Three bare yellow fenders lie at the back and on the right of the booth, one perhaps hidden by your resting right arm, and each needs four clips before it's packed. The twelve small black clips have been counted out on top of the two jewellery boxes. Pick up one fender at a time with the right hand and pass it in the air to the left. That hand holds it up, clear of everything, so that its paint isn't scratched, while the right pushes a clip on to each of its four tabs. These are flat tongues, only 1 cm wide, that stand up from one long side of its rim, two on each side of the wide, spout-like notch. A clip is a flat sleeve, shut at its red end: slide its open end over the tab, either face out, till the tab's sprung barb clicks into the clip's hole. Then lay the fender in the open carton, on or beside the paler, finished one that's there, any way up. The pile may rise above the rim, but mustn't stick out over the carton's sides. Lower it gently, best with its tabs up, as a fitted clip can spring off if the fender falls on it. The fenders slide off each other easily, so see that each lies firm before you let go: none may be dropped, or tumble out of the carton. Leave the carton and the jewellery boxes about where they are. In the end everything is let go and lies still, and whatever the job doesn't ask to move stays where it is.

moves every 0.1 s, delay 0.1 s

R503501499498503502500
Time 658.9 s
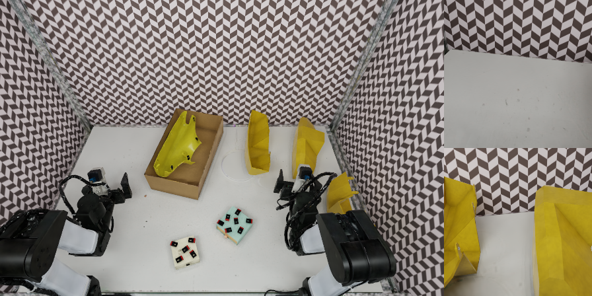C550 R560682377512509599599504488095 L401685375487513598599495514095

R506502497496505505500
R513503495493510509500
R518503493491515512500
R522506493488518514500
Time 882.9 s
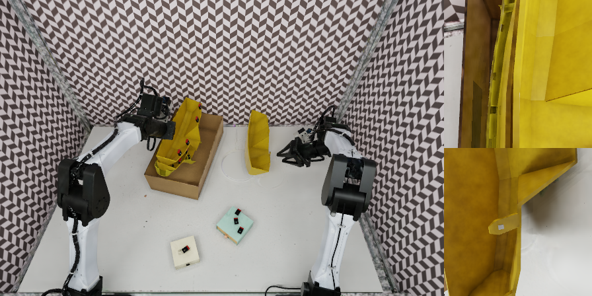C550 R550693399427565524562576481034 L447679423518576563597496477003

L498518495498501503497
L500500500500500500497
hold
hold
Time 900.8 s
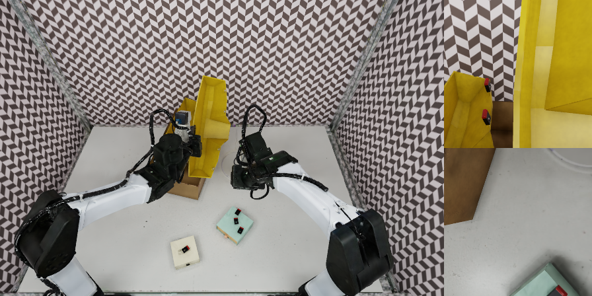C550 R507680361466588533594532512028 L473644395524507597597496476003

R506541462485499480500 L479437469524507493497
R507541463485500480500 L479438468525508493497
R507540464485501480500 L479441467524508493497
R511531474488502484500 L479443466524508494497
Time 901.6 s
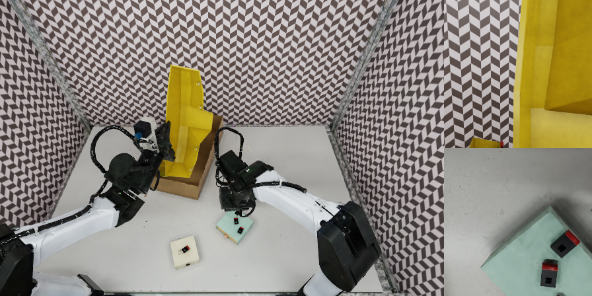C550 R504690348480596520597518514028 L458623379531472591594498467003

R514514493495503492500 L480450462523508496497
R512513493495502493500 L480452461523509497497
R508510495496501495500 L481455462522508497497
R505505497498501497500 L484459463520508498497
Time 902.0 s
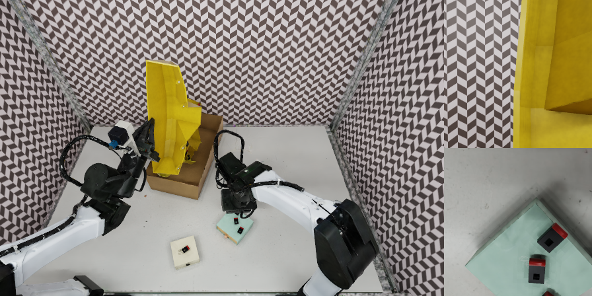C550 R507693346486598516599512512028 L450611370532455583593500464003

R501501499 L490466469517508498497
L492472473514507499497
L493478477512507500497
L494481479510506500497
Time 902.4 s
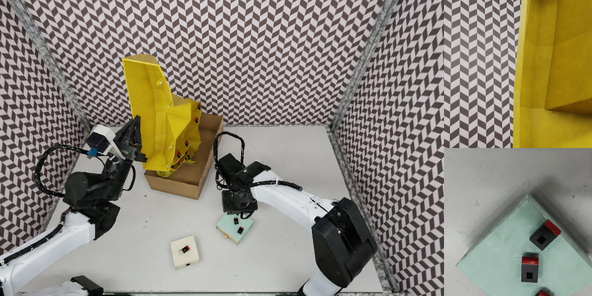C550 R507693346488598516599511511028 L446604364534444575592504461003

L495482480509506499497
L497484482508506499497
L497486484507505499497
L496487485507504500497
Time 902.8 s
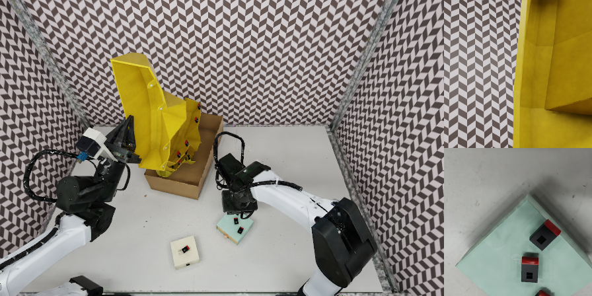C550 R507693346488598516599511511028 L444600360535439571591505459003

L496488486506504500497
L496487485506504500497
L498489487505504500497
L500492489504504500497
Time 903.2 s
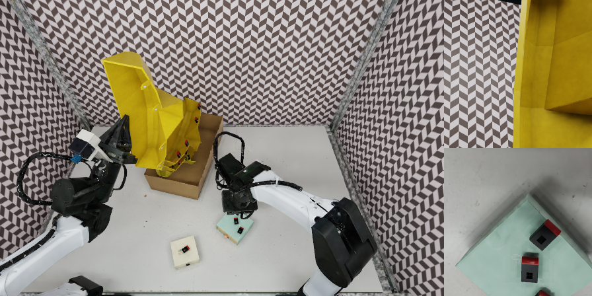C550 R507693346488598516599511511028 L442598358536436568591506459003

L501495492503504500497
L501496494502503500497
L500496494502503500497
L501496495502503501497
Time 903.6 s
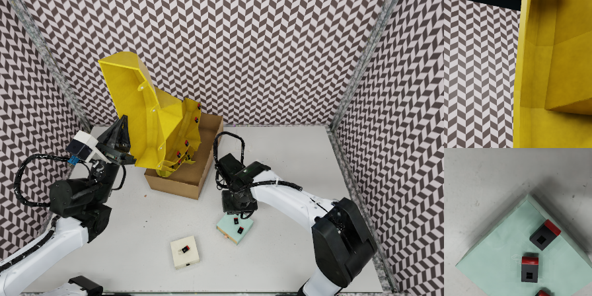C550 R507693346488598516599511511028 L442598357536435567590507457003

L500497495
L501497496
L500498497
hold
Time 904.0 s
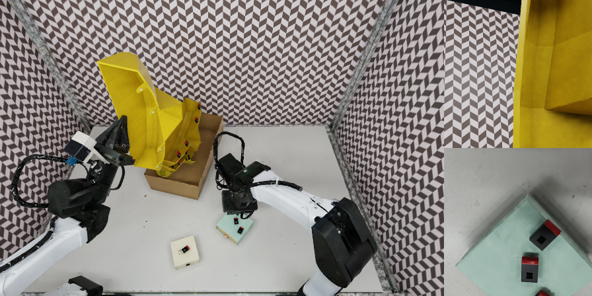C550 R507693346488598516599511511028 L443597356538434565589508456003

hold
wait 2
R500511499497500498500
R501521498495500496500
R501521498495500496500
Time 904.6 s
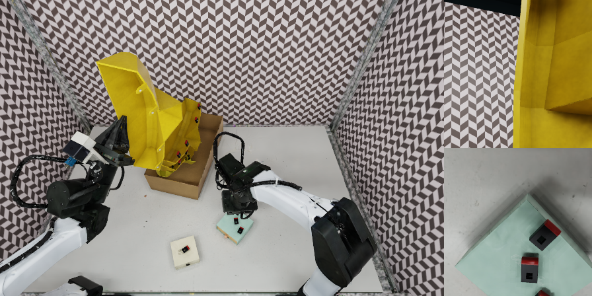C550 R507695346489598514599509511028 L443597356539434565589508455003

R502522497494500496500
R502520497494500496500
R502521496494500496500
R502519496495500497500
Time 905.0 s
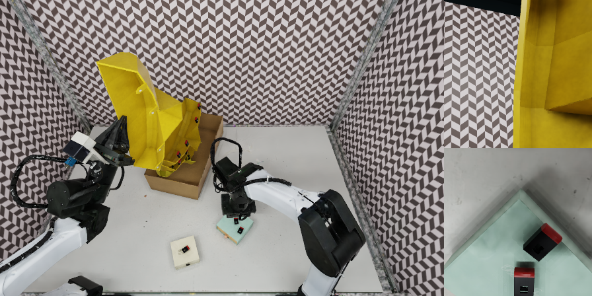C550 R508702345494600507599505510028 L443597356539434565589508455003

R501515497496500498500
R502513497497500498500
R502514496496500498500
R502514496496500497500
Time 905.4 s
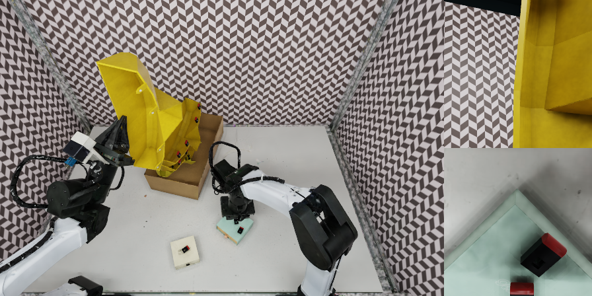C550 R508705345496600505599503510028 L443597356539434565589508455003

R503514495496500497500
R502512495496500498500
R502508496497500499500
R502506497
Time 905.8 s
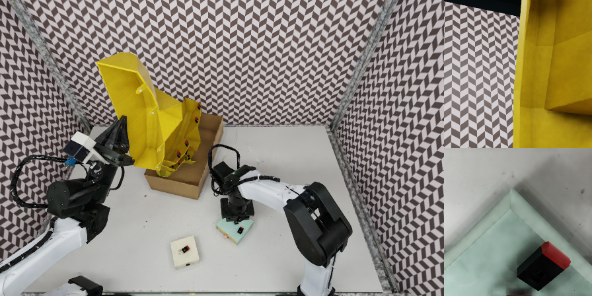C550 R509708345498600502599502510028 L443597356539434565589508455003

R501505497
R501505496
R501505497
R501505497
R501504497
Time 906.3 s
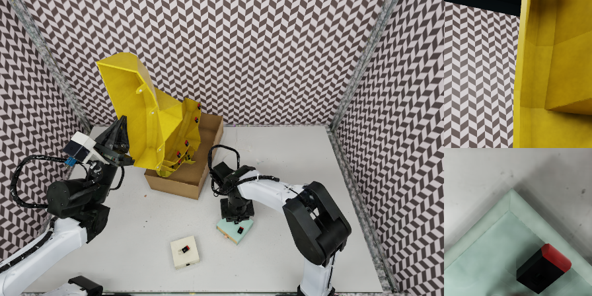C550 R509708345499600502599501510028 L443597356539434565589508455003

R501503498
R501502498
R501502497
R501502497
R501502498
R501502498
R501502498499500499472
R501502498499500499472
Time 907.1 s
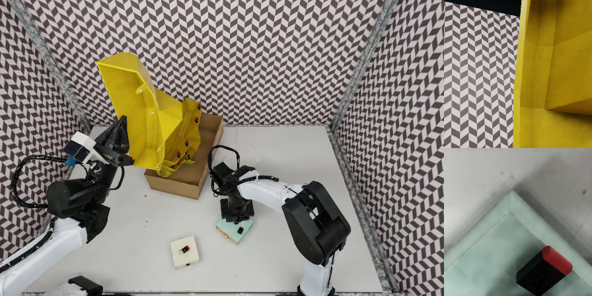C550 R509708345499600502600501510013 L443597356539434565589508455003

R500502498499500500487
R501502498499500500487
R501502498499500500487
R499496500501500501490
R497490503503500503490
R495478505507500505490
R494467507510500508490
R492457506513497507490
